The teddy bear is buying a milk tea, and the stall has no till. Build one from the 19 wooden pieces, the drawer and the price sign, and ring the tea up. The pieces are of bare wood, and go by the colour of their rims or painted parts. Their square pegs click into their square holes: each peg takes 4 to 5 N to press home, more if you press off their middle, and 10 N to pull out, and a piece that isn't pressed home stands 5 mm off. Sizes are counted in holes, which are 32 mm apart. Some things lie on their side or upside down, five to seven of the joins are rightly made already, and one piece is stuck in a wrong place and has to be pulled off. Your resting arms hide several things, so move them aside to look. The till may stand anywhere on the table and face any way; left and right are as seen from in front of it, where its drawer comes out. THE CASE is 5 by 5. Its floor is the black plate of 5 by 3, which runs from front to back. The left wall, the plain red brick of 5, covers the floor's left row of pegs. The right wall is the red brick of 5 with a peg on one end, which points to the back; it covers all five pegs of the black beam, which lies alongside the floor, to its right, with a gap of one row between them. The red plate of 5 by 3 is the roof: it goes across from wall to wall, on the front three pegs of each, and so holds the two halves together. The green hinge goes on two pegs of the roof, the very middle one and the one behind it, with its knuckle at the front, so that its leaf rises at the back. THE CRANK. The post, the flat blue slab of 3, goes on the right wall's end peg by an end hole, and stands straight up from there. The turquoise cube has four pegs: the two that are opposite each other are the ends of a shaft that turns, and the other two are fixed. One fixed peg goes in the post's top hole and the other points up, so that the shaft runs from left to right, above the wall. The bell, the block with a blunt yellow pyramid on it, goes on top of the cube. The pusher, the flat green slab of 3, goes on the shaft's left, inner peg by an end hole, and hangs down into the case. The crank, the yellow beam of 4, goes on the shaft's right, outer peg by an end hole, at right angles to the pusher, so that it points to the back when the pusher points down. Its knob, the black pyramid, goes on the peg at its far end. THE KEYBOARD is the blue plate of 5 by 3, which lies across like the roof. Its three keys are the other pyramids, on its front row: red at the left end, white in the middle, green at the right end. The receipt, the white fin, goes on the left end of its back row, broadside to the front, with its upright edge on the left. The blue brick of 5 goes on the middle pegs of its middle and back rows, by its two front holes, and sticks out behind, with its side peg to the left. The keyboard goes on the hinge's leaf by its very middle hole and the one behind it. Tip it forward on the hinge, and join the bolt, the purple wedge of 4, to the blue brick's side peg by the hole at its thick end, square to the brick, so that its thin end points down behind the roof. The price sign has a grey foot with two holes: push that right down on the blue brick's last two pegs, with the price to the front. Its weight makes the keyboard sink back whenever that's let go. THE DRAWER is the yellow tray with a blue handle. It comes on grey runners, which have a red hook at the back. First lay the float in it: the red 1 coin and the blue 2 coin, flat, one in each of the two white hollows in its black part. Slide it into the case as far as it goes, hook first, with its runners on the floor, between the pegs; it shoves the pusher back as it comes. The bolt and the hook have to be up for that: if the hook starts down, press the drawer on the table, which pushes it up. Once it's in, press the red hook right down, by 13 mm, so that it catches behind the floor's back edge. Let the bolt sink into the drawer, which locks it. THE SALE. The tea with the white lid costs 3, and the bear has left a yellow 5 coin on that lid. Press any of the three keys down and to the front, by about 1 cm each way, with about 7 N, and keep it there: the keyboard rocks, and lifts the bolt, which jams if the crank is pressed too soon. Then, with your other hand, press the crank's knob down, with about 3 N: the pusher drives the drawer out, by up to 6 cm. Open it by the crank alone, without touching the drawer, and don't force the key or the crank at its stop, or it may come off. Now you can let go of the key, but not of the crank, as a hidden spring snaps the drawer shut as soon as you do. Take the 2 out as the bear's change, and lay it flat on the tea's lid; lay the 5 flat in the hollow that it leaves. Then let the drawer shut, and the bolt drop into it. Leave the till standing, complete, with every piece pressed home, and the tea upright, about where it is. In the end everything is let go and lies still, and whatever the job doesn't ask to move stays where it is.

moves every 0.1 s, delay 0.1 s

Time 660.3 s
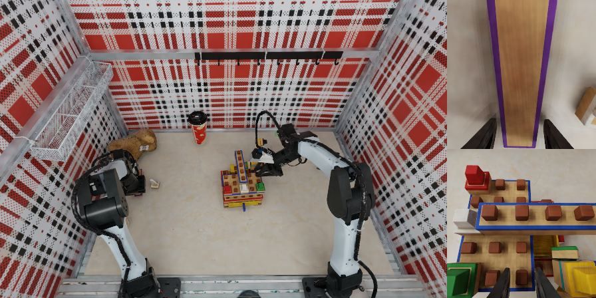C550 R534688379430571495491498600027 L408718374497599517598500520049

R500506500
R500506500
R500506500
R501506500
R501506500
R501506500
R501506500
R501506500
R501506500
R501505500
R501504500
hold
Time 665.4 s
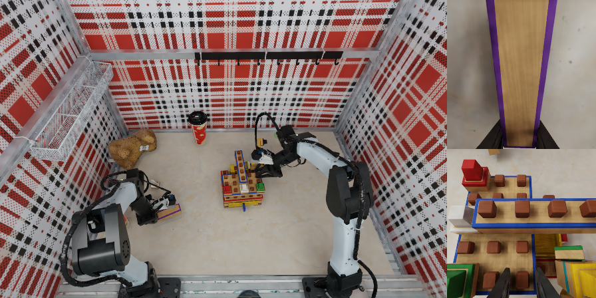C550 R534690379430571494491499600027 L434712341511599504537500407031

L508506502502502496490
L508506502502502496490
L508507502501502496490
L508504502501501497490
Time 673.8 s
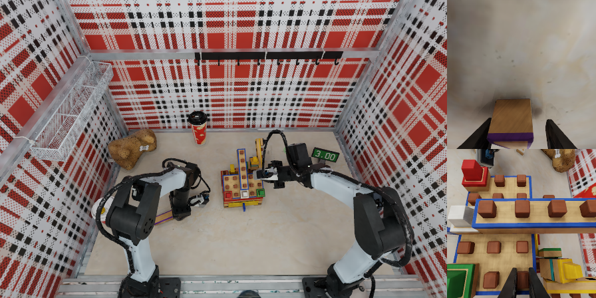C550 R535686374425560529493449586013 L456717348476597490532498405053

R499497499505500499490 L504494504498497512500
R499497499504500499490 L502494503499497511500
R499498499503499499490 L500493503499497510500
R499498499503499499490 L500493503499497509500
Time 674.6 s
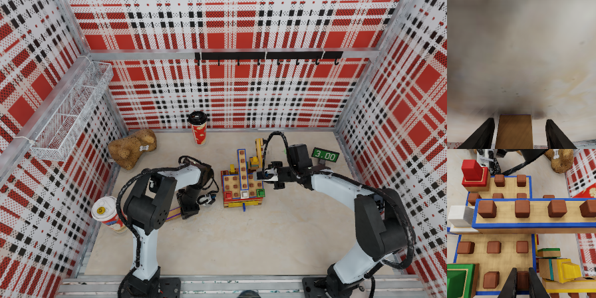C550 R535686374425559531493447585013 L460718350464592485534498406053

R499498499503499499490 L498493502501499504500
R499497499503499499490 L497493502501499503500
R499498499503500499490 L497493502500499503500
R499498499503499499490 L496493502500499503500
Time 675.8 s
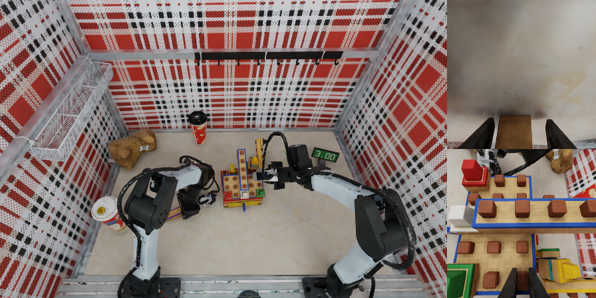C550 R535686374426559531493446584013 L460718350464592485534498406053

R500498500 L497494503
R500498500 L498495502
R499498500 L498497500
R499498500 L498497500
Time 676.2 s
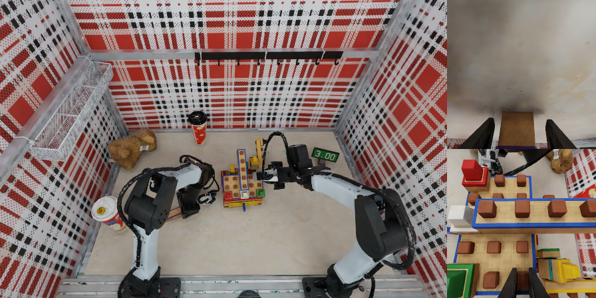C550 R535686374426559531493446584013 L460717350463592486535500406053

R499498500 L498497501
R500498500 L498497501
R500498500 L499497501
R500498500 L499497501
L499497501
R500498500 L499497501
L499497501
L499498501
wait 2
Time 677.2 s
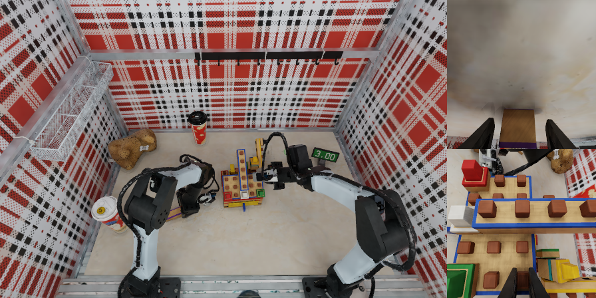C550 R535686373426559532492445583013 L459717350462591486535500406053

hold
L500500500500500500464
L500500500500500500464
L500500500500500500481
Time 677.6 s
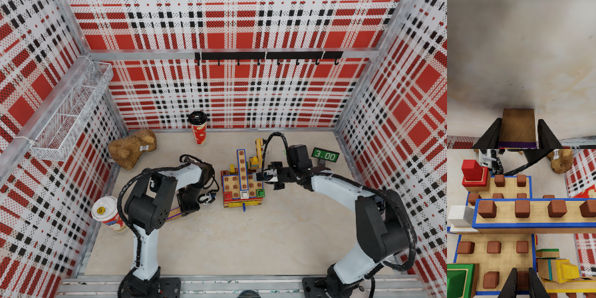C550 R535686373426559532492445583013 L459716350462591486535500406034

L500500500500500500488
L500500500500500500488
L500500500500500500488
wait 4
L498490501
L496480501
L494462501501499499490
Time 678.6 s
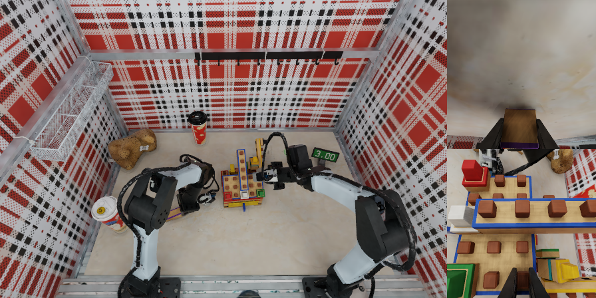C550 R535686373426559532492445583013 L459716350462591486535500406031

L493447500501500497490
L502441506505499489490
L511443510507499482490
L521455512508500477490
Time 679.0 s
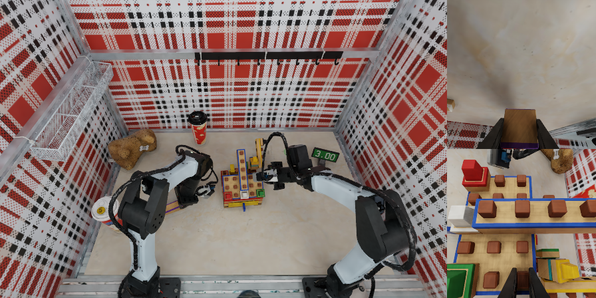C550 R535686373426559532492445583013 L460701354468594490536503407031

L528465513508501475490
L532470516509503474490
L535469520511503472490
L536466525513504471490
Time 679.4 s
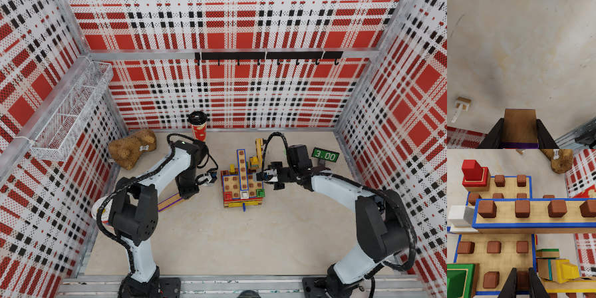C550 R535686373426559532492445583013 L467692358488599496536501407031

L538464528516505470490
L539463530518506470490
L540463530519507470490
L539462532520509470490
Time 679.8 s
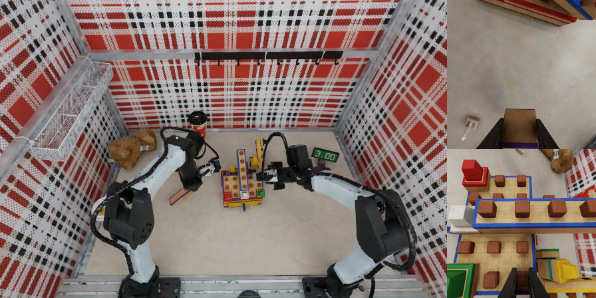C550 R535686373426559532492445583013 L475687363508600505535502406031

L539461533521509470490
L538460533523510471490
L538459532524511471490
L537460530525512471490
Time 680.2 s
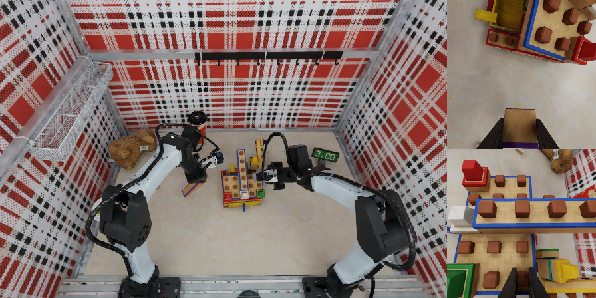C550 R535686373426559532492445583013 L485680371533593518530508405031

L534463527524513472490
L532466524525514473490
L531465523526515473490
L530464520527516474490
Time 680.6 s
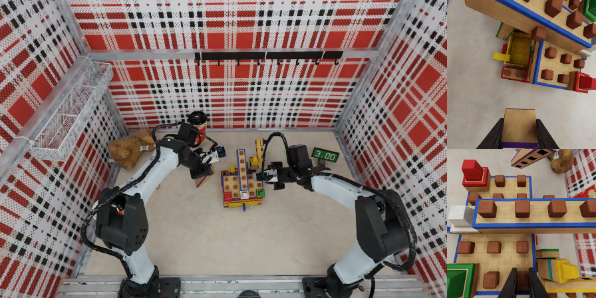C550 R535686373426559532492445583013 L491677375551582525524514404031

L528462519529516474490
L527461515531517475490
L525461511532517475490
L524461507533518476490
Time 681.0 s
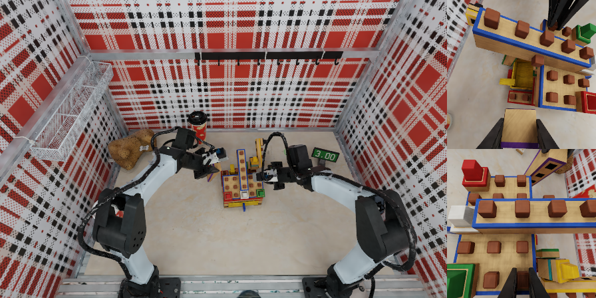C550 R535686373426559532492445583013 L497676378568567530517525405031

L523462504533518477490
L522470502530516480490
L521476501527513484490
L519480500523511487490
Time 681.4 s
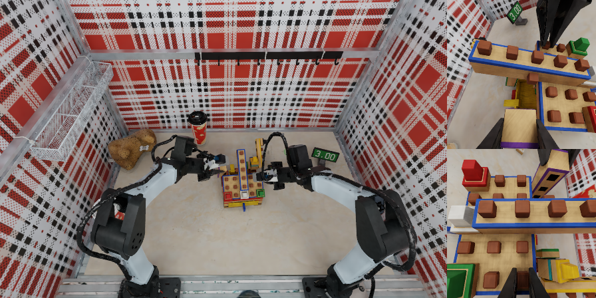C550 R535686373426559532492445583013 L502677378581549531511539409031

L517482500520509489490
L515485500517508491490
L513489500514507492490
L511492500512506493490
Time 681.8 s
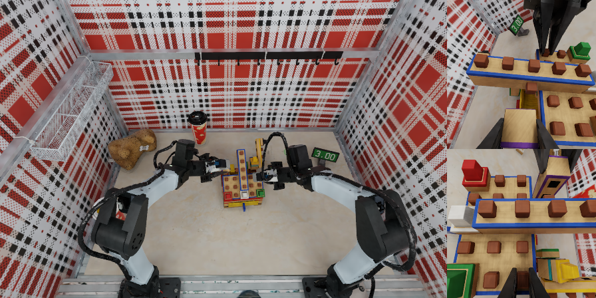C550 R535686373426559532492445583013 L505677378584543533510546412031

L510494499510505494490
L509494498509504495490
L508496498508504495490
L507496499507503495490
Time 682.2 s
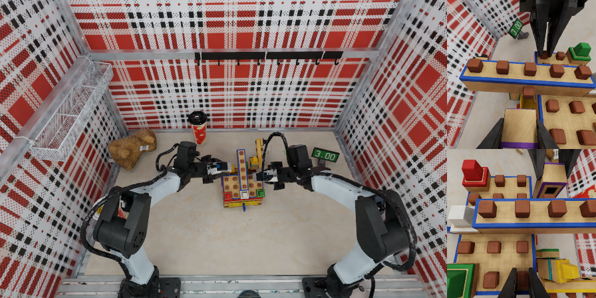C550 R535686373426559532492445583013 L507678377586541532509549413031

L505495500507503496490
L504495501506502496490
L502493501506502497490
L502493501506502497490
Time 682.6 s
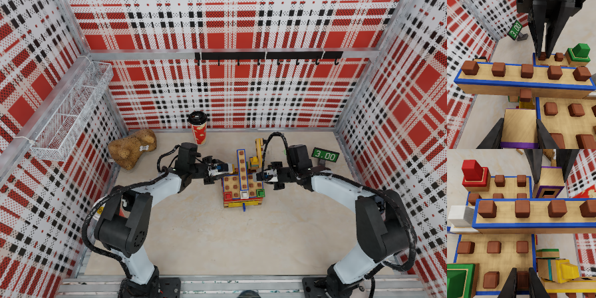C550 R535686373426559532492445583013 L508679377586540532509550414031

L502493501506502497490
L502493501506502497490
L502493501506502497490
L502493501506502497490
L502493501506502497490
L502493501506502497490
L502493501505502497490
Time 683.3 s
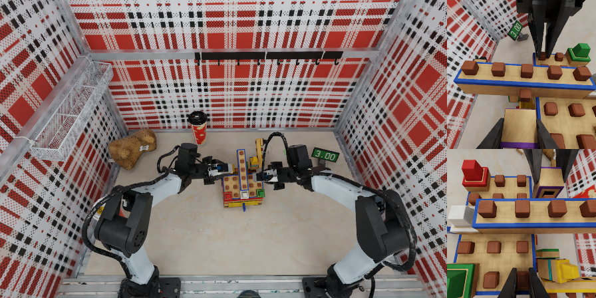C550 R535686373426559532492445583013 L508679377586539532509551414031

L502493500504502497490
L503493500504502498490
L502494499503502498490
L502494499503502498490
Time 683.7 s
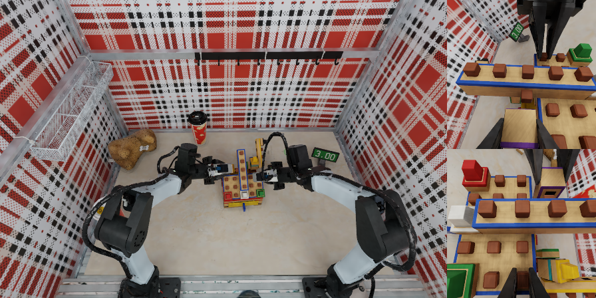C550 R535686373426559532492445583013 L508679377587538533509552415031

L501494500503502498490
L502494499503502498490
L502494499502502498490
L502495499502502498490
L502495499502502498490
L502495499502502498490
L502495499503502498490
L502494499503501498490
L501495500
L501495500
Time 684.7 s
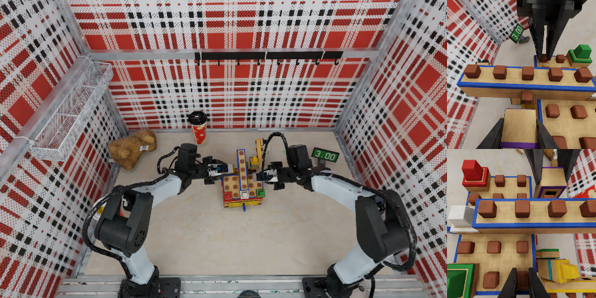C550 R535686373426559532492445583013 L508678377587537532509553416031

L501495500
L501495500
L501495500
L500495500
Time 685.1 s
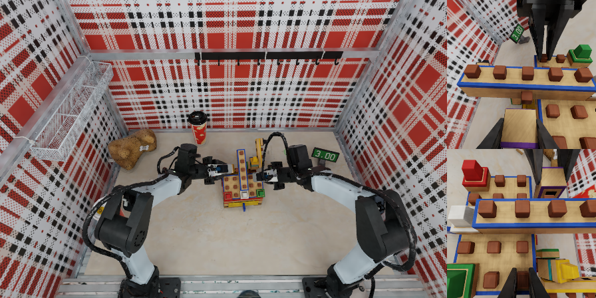C550 R535686373426559532492445583013 L508678377587536533509553416031

L503496499
L505497497501502499490
L505497496
L506497496
L505498497
L504498497
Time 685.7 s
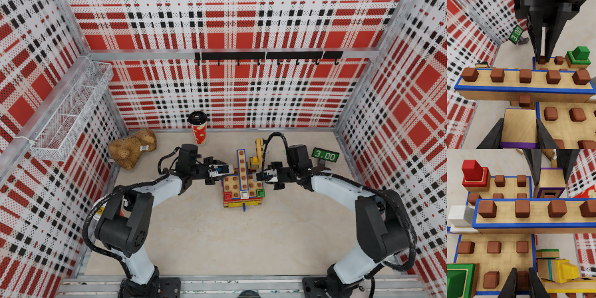C550 R535686373426559532492445583013 L509678376588536531508553416031

L503498498
L502497499
L502496500
L502496500
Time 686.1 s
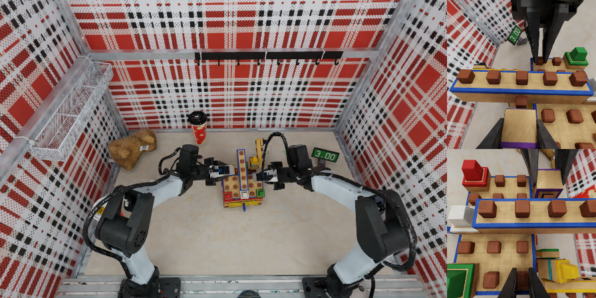C550 R535686373426559532492445583013 L510679376588536531508553416031

L502496500
L502496500
L502496500
L501497500
L500497500
L500498500
hold
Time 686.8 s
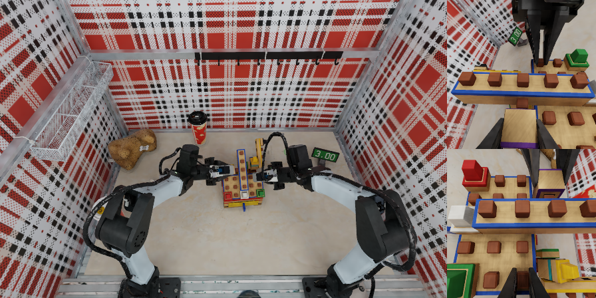C550 R535686373426559532492445583013 L510678376588536531508554416031

hold
L502498498501501499490
L504498497501502499490
L506498495
L507498494500503499490
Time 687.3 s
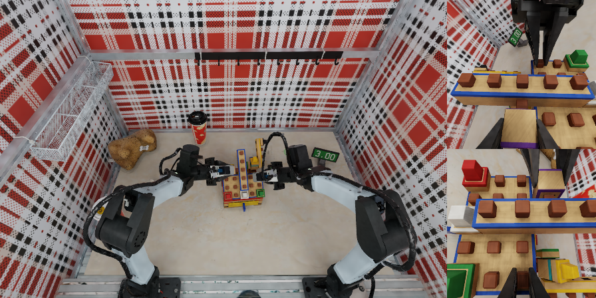C550 R535686373426559532492445583013 L511678375588535531508554416031

L507498494500503499490
L508498494500503499490
L508497494500503499490
L508496495501503499490
L508496495501503499490
L508497496501503499490
L508497496
L507497497501502499490
L506498498
L506498498500501499490
L506498498
L506498498
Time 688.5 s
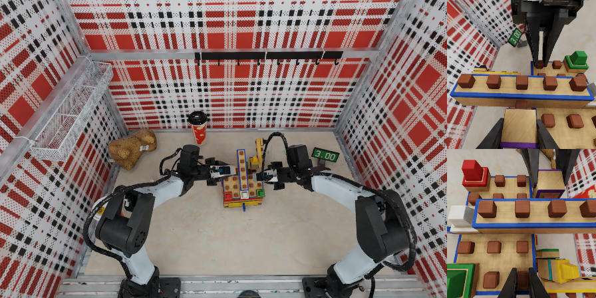C550 R535686373426559532492445583013 L511678375588535531508553416031

L506498498
L506498498
L505498498
L505498498
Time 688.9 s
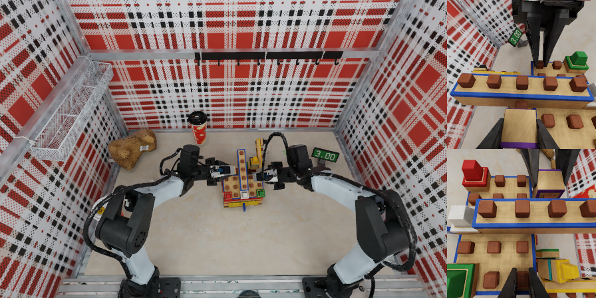C550 R535686373426559532492445583013 L511678376588535531509553416031

L505498498
L505498498
L501499499501501500490
L498499500500500500490
L498498499
L499497497
L500496497500501499490
L501495496
L502494495501502499490
L503494495
L504494495
L504494495
L504496496
L503497497500501500490
L502498499
L500500500500499500490
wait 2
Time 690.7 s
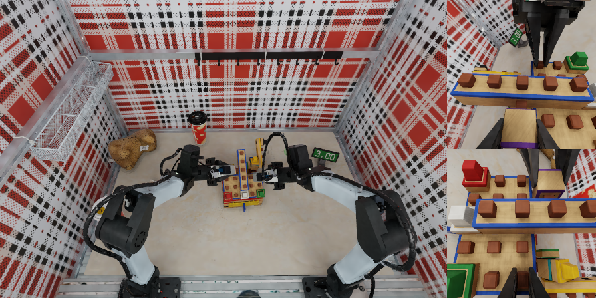C550 R535686373426559532492445583013 L511678376588535532509553416031

hold
hold
L496499501
L493499503501501500490
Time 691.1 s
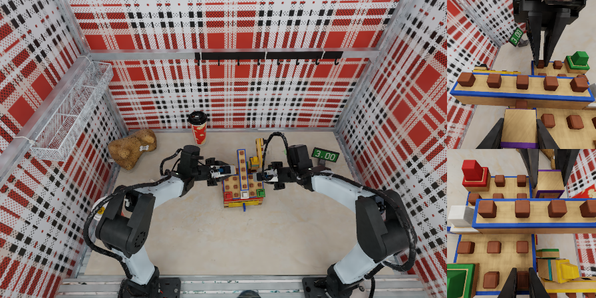C550 R535686373426559532492445583013 L511678376588535532510553416031

L491499504
L491498504
L491498504
L491498504501500500490
L493498504
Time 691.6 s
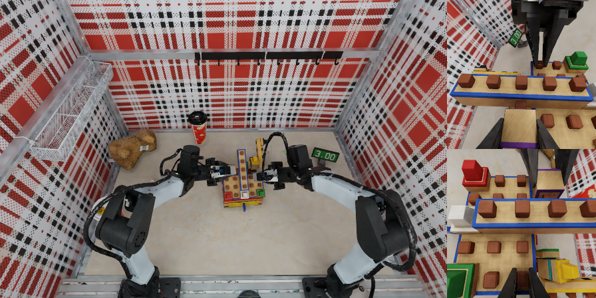C550 R535686373426559532492445583013 L511678375589534531509554416031

L494498504501500500490
L496498503
L497498503500501500490
L497499503
L497499503
L497499503
L497499503
L497499503
L497499503
L497499503
L497498503
L498498502
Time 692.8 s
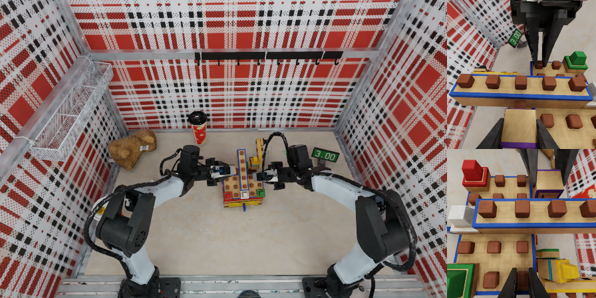C550 R535686373426559532492445583013 L511678375589535530508553416031

L499498501
L499498501
L499498501
L499498501
L499498501
L499498501
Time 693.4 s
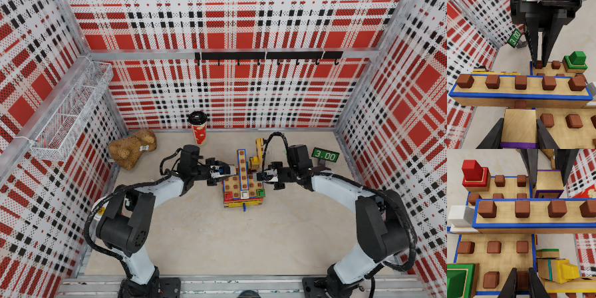C550 R535686373426559532492445583013 L511678375589535530508553416031

L499498501
L499498501
hold
hold
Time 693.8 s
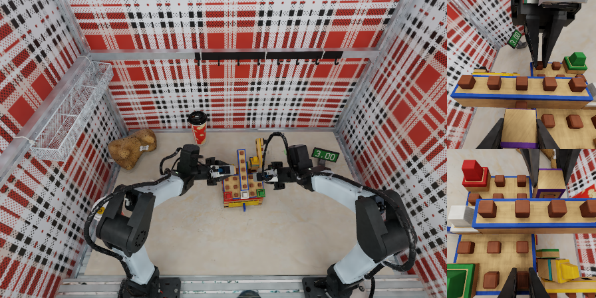C550 R535686373426559532492445583013 L511678375589534530507553416031

hold
L501500499500500500490
L503500497500501500490
L505499497
L505499497
L505499497501501500490
L506498497
L507498498
L506498499
L505498500
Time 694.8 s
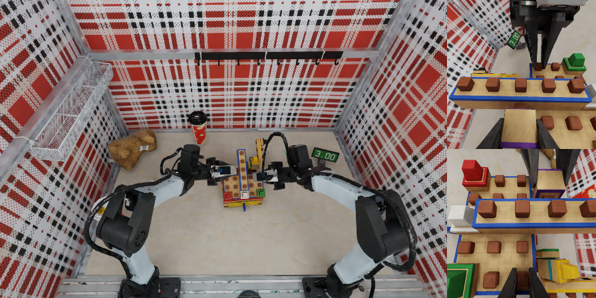C550 R535686373426559532492445583013 L512678375589534529507553416031

L505499500
L504499500501500499490
L502500501501499499490
L502500501
L502500501
L502500501
L502500501
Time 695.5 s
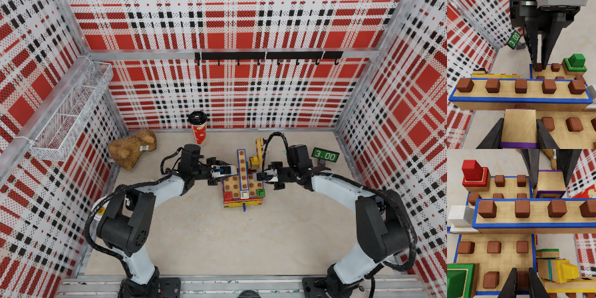C550 R535686373426559532492445583013 L512678375589534529507553416031

hold
hold
hold
hold
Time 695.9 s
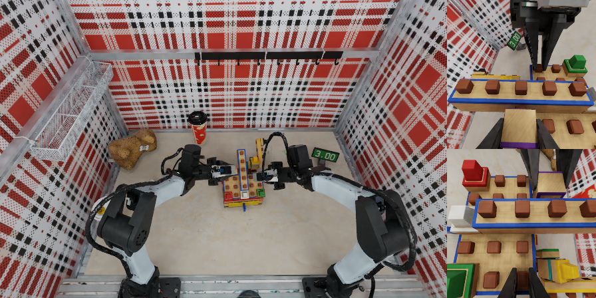C550 R535686373426559532492445583013 L512678375590534529507553416031

hold
hold
hold
R497499498500499501490 L504499499500500501490
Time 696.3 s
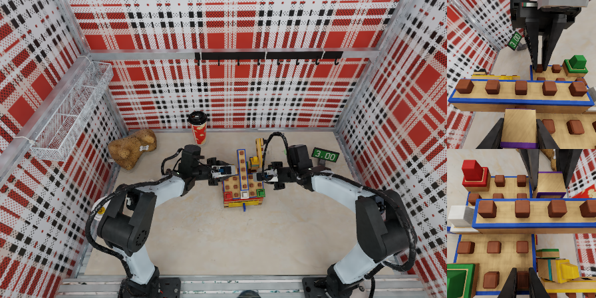C550 R535686373426559532492445583013 L512678375590533530508554416031

R494498497500498501490 L507498497501502500490
R492497495500496502490 L511497495
R489496493501495502490 L514496493501504499490
R487495492501494503490 L516495491501505499490
R485494491501493503490 L517494489501506498490
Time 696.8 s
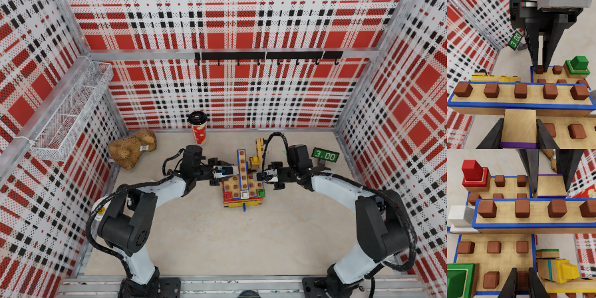C550 R535686373426559532492445583013 L514678375589534531508555417031

R483494490501493504490 L517493489501507498490
R482493489501492504490 L518493488501507498490
R482493489501492504490 L518493488501507498490
R483493489501492504490 L518493488501507498490
R482493489501492504490 L518493488501507498490
R482493489501492504490 L518493488501507498490
R487495492500494503490 L514495491500506498490
R490496494500496502490 L511496493500504499490
R491496494500496502490 L510497493500504499490
R493497496500497502490 L508498495499503499490
R496498497500498501490 L506499496
R498499499500499501490 L504500498499501500490
R498499499 L503501498
R501500500500500500490 L501502499498500500490
R503501502499501500490 L499503500
R503501501 L499503500
R503501501 L499503500
R503501501 L500503500
R503501501 L499503500
R503501501 L500503500
R503501501 L500503500
R502501501 L500503500
L500503500
L499503500
L500502500
L500502500
L500503500
L499503500
L500503500
L499502500
L499503500
L500503500
L500502500
L499503500
L499503500
L499503500
L499502500
L499502500
L499502500
L500502499
